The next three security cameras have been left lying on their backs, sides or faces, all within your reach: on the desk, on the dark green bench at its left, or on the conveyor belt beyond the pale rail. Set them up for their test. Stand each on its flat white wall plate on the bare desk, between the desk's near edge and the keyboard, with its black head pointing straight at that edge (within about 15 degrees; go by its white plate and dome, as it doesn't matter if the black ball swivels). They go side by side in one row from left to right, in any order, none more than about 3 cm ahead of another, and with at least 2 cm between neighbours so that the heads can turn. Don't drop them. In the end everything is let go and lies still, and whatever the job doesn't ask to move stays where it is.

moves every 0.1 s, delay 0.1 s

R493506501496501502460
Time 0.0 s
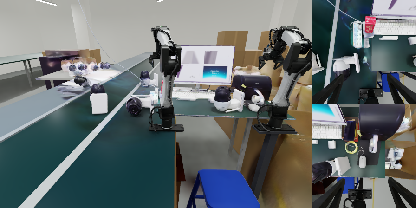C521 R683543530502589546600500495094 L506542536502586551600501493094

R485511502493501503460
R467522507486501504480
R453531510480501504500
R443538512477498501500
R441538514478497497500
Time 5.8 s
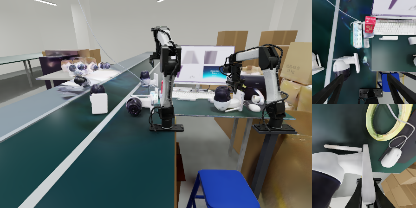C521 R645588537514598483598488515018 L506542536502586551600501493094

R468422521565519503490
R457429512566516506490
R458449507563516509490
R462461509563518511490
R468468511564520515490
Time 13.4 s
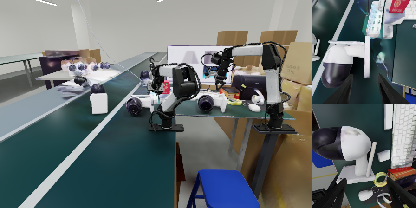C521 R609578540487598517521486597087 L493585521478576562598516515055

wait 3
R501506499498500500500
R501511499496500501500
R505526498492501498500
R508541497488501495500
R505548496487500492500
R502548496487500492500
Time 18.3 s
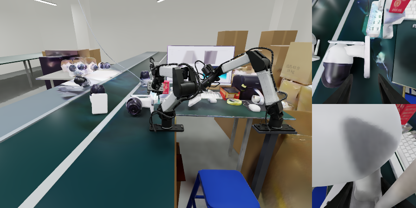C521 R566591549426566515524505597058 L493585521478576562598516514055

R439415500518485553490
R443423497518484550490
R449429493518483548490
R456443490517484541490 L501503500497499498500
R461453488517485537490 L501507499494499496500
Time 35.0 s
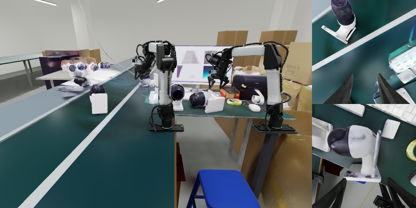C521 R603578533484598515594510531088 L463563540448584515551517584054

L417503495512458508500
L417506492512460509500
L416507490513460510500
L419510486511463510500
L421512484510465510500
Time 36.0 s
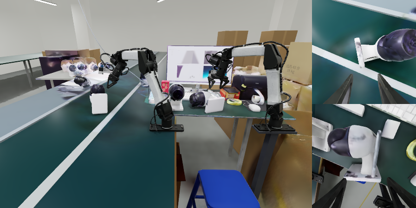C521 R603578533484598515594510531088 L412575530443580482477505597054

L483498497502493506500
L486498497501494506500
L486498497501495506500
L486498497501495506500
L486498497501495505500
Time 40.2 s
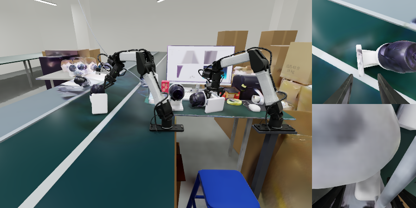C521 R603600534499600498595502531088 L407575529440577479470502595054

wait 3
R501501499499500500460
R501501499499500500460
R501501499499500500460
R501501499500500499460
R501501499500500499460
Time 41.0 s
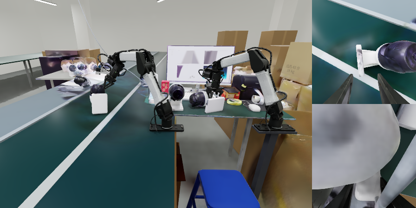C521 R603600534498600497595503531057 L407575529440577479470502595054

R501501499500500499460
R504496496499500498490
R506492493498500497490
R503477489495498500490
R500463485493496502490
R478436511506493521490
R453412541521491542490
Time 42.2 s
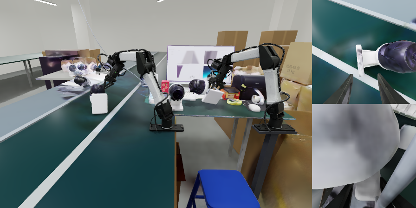C521 R601586542459591507585535539057 L407575529440577479470502595054

R459432521539477548490
R459424518543475547490
R459414517547474547490
R463408516551474546490
R466406513554474544490
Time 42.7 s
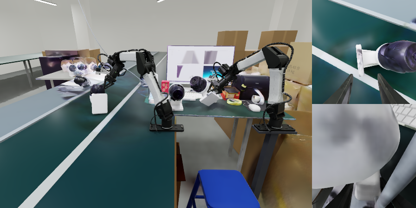C521 R596590543428569512561553559057 L407575529440577480470502595054

R467407509556475541490
R468409506558475538490
R468411505559477536490
R469417503559478534490
R469430500557479531490
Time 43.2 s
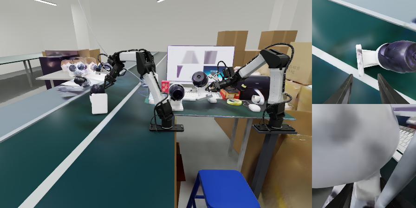C521 R589584545409537517532539587057 L407575529440577480470502595054

R471442496554481528490
R471458492547483524490
R472469488540485521490
R478484488531488517490 L496498501502499504500
R485496490523491513490 L491497503504498508500
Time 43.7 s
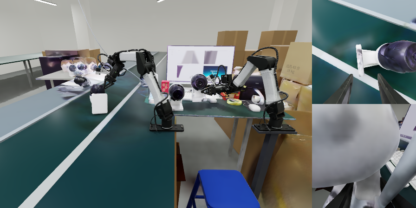C521 R581589546402516511513511599057 L407576529440577479470502595054

R490497494518493511490 L490511493501496506500
R492495496516494510490 L489521485499494503500
R492486497515495510490 L481524481497493502500
R492485498513495509490 L474524483497492502500
R493487498510496507490 L472522490498493502500
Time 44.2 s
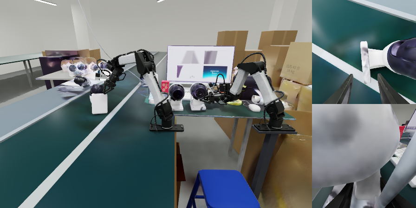C521 R580601544401513508509506599057 L406584524443578475466505594054

R493489499508497506490 L474527494497494501500
R493490499505497505490 L478521499497496502500
R493490500504498504490 L482511501499497503500
R493490500504498504490 L484503503500497505500
R493490500504498503490 L485501504500498505500
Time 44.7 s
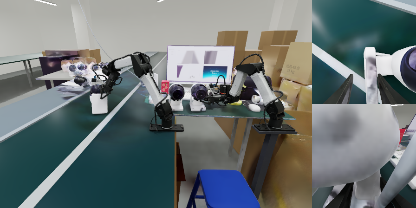C521 R580602544401510507507502600057 L402591520447579471462509592054

R493490500504498503490 L487502503499498504500
R493490500504498503490 L488503503499498504500
R493490500504498503490 L488503503499498504500
R493490500504498503490 L488504502499498504500
R493490500504498503490 L490504501499498503500
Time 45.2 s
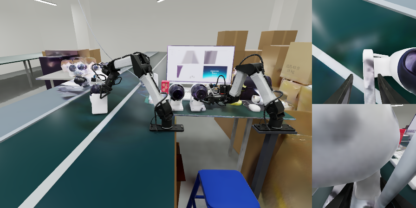C521 R580602544401509507507502600057 L401591521446579471462508592054

R494490499504499502490 L493501500499498503500
R496490499503499502490 L495498500
R498490500503500502490 L498497500
R500491503503500502490
R502492505502501502490
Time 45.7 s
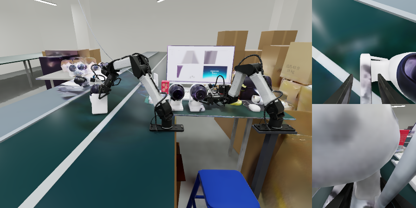C521 R577602542400509504504501600057 L398591521444577469460507591054

R503492505502501502490
R502492505502501502490
R501492504
R501492503
R501492503
R501494502
R501495502
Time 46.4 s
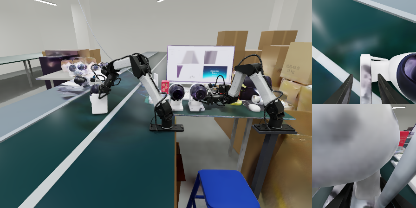C521 R577601543400508504504500600057 L398591521444577469460507591054

R501496501
R500497501
R500498500
R500498500
hold
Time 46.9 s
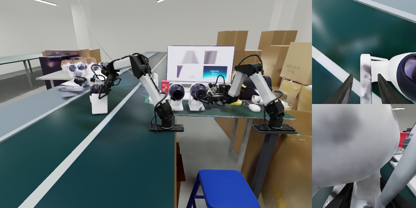C521 R577601543400507505505500600057 L398591521444577469460507591054

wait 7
R500503499
R500508499
R500511499
R500514498
R500517498
R500519498
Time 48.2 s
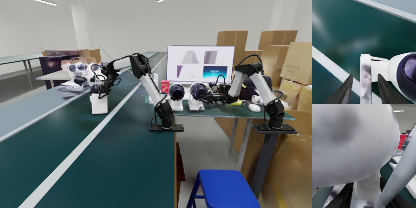C521 R577600543400506505505498600057 L398591521444577469460507591054

R500520498497500498490
R500518498497500498490
R500517498498500498490
R500517498498500498490
R500517498498500498538 L500501500500500499460
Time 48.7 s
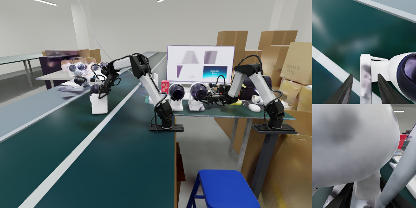C521 R577600543400505505505497600057 L398591521444577469460507591054

R500515499498500498538 L500501500500500499460
R500511499498500499531 L500501500500500499465
R501516497495500497500 L500501501500500500481
R502520496494500496500 L500500501501500500482
R502516496494500496500 L500500501501500500482
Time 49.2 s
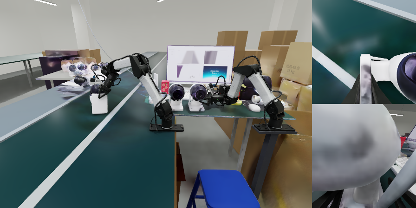C521 R577601544400503505504495600093 L398591521444577469460507591019

R501513497495500497500
R504507497495501497500 L502497499499500498490
R506502497496501497500 L505494497498500497490
R513497497497503497500 L511483495499499495490
R518490499498504498500 L518473494500498494490
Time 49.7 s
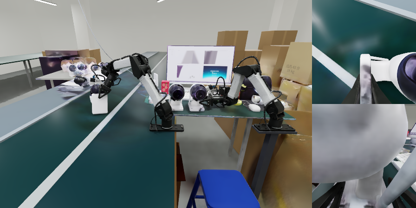C521 R578604542400507505505500600093 L399591520445577468460509591019

R528482499499506499500 L524453509509498499490
R533474500500507500500 L526436525519498506490
R538473496494506500500 L538429537526499512490
R540474493487504499500 L552422546531501515490
R545470507478511499495 L566420543534502516490
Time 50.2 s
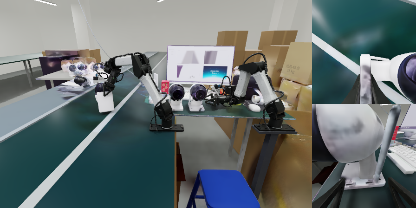C521 R590603541401511512513508599093 L410586523454584471461511591019

R550466523472519499495 L571426538535502515490
R532447532477523501500 L570437532535502514490
R512434533482525502500 L566446531536502513490
R483428525486522502500 L565447531539504513490
R465425520489520503500 L565443532542505514490
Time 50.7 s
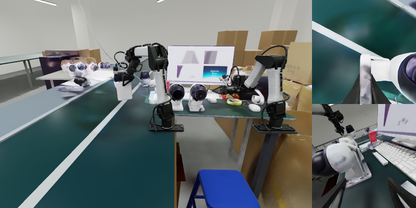C521 R603584550406515530534530589089 L443572534448586496470486594019

R454430512489520502500 L564435532546507514490
R453437508489521501500 L563429532549509513490
R450438501491518501500 L562426531552510511490
R447434496494516502500 L563426529553512508490
R450436492498512504500 L565428525553514505490
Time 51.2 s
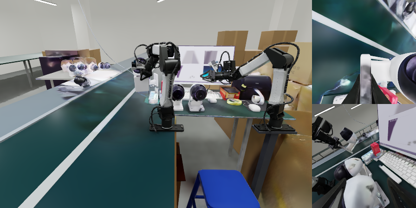C521 R579560550410517540544540581089 L474561540446577533489454588019

R453439489501508505500 L566428522553515502490
R466454492502506504500 L567431517552516498490
R474467496502504503500 L568432513551517495490
R488483501501504502500 L565441505546518492490
R496488505501504501500 L563448499542518490490
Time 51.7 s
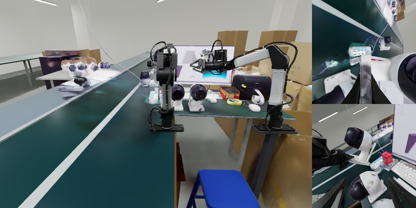C521 R560542543410513541542541581089 L506555542466560572513427567019

R501488505501505502500 L550455497535515489490
R501485505502504503500 L539458498531511489490
R501483504503504503500 L524456502528505489490
R501482504503504503500 L516455503526502489490
R501484503503503503500 L507453505524499489490
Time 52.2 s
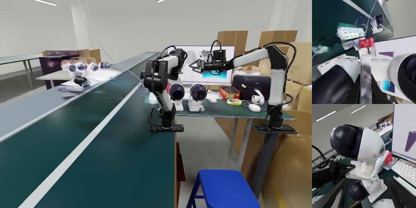C521 R559543543410514542544541580089 L526558538488553584526420554019

R500487501502502502500 L501451507524497489490
R501492500 L499451508523496489490
R501494499 L499451508523496490490
R501496499 L499451508523496490490
R501497499 L499451508523496490490
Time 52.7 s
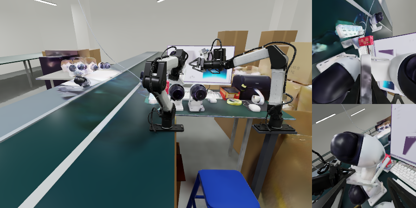C521 R559540544411512545546541579089 L527558537489551585526419552019

R501497498 L500453508522497490490
R501497498 L502459510519498491490
R501497498 L504468511515499492490
R501497499 L505476510511500494490
R501497498 L505481509509500495490
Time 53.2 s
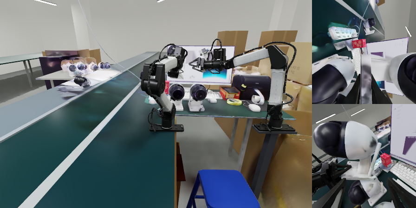C521 R559540544411512545546541579089 L525550538489541591520412542019

R501497499 L505484507507500496490
R501497499 L504488505506501497490
R501497499 L503492504503501498490
R501497499 L502496502
R500497499 L502499501
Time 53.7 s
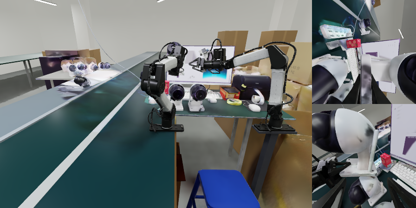C521 R559540544411512545546541579089 L526546540490535593517408536019

R500498499
R500498499
hold
hold
hold
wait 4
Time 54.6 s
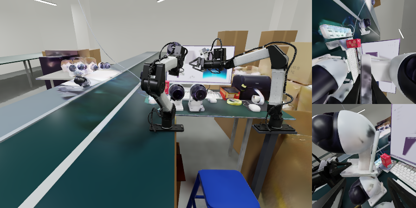C521 R559539544411512545545541579089 L526546540490535593517408536019

hold
hold
hold
hold
hold
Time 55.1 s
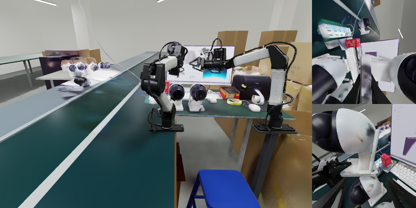C521 R559539544411512545545541579089 L527545540491535593517408536019

hold
R497502502499499499500
R494504503497499498500
R483501511498498499500
R472503518499498499500
R463514522498498498500
R460530521496497496500
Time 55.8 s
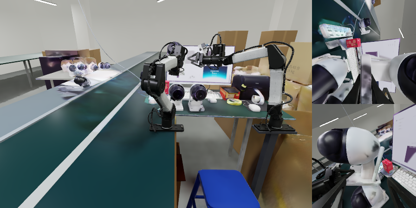C521 R555530547411506545543540581089 L527546540491535593517408536019

R464537518496497495500
R469534516496498496500
R476529513497498497500
R479525511498498498500
R484523510498499498500
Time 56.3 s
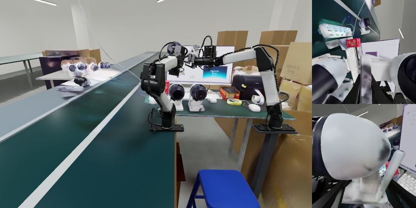C521 R544534552410508542541540582089 L527546540491535593516408536019

R488521509
R491520508
R493519508
R493519508
R493519508
R493518508
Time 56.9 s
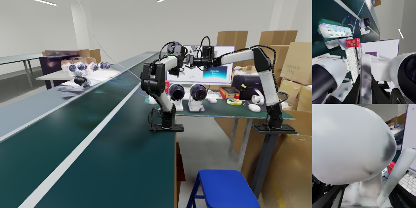C521 R542535552409508541541540582089 L527545540491535593516408536019

R495517506
R497512504
R499504502
hold
hold
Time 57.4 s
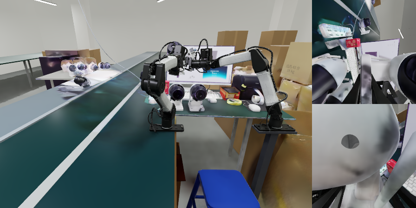C521 R540540554409510541541541581089 L527545540491535593516408536019

hold
R501503501
R501503501
R501504501
R501504500
R500504500
R500504500
R500504500
R501503500499500499460
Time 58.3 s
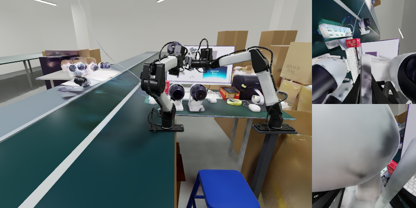C521 R540539554409509541541541582089 L527545540491535593516408536019

R500503500499500499460
R500504500499500499460
R500503499500499499460
R500503499501499499460
R500503500501500499460
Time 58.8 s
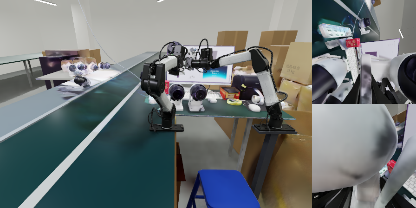C521 R540539554409509541541542581056 L527545540491535593516408536019

R500503500 L499501500500500501520
R500503500 L499501500500500501520
R500503500 L499501500500500501517
R500497500 L499503499
R500497500 L499503499
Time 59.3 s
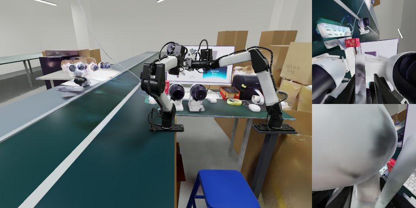C521 R540540554409510541541542581056 L527545540491534594516408535038

R500497500 L499503499
R500497500 L499502497500500500500
R500497500 L500500495
R500497500 L500497489502502499500
R500497500 L501495484504503498500
R500497500 L501492476507506496500
R500497500 L503490471509507495500
R500498501 L507496465508514500500
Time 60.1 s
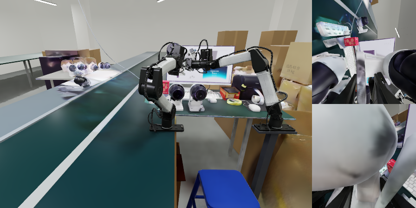C521 R540540554409510540541541582056 L527543535495529596514406530038

R500498501 L512504462505519507500
R500494501 L510516463498522520500
R502481500501500505490 L509532467491524534500
R502467498504500508490 L503542481481520545500
R502464498505500509490 L497539488476517550500
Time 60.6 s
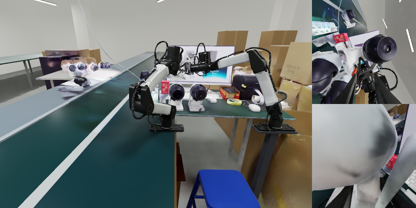C521 R540549554410520540544541580056 L527535521512514598528404510038

R502465498505500509490 L492531492474516550500
R502466498505500509490 L494530493471519549500
R502468498504500508490 L492533493469520546500
R502473498503500506490 L491531491467522543500
R505475495503497505490 L488527492466523539500
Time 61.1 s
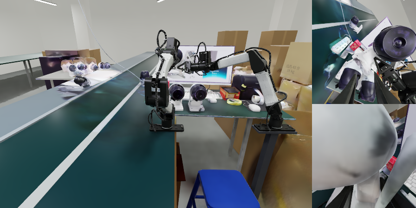C521 R539546554410515540543541580055 L520536522504538593574437522038

R508475492504494504490 L487525493465524536500
R517474483507486504490 L483525495464524532500
R524476474509478503490 L481526496463525529500
R545485478511477501490 L475524500464521522500
R561496483511479498490 L471522503466518516500
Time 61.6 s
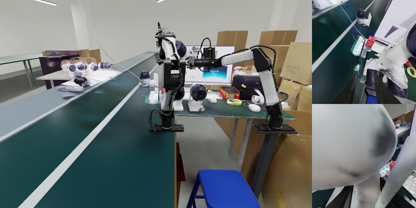C521 R545535551405506531531539587055 L508535527493564577596485522038

R572510489511483496490 L472521503470514509500
R576520491511485495490 L476521502474510504500
R575530490510487494490 L486520497480507499500
R573538487510487493490 L493516494484504496500
R571544485509489493490 L501516490487503493500
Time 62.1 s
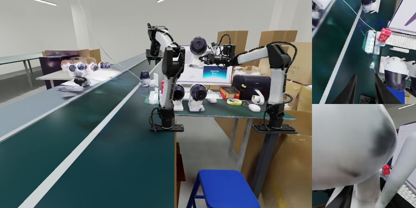C521 R577530551402499521520523595055 L492536535485578561599507516038

R571549484509490493490 L507516488488502492500
R569554482510492493490 L511518486489502491500
R568558481510493493490 L512517486489502491500
R564565480513495493490 L511517487489502491500
R560570480515496492490 L511517487489501491500
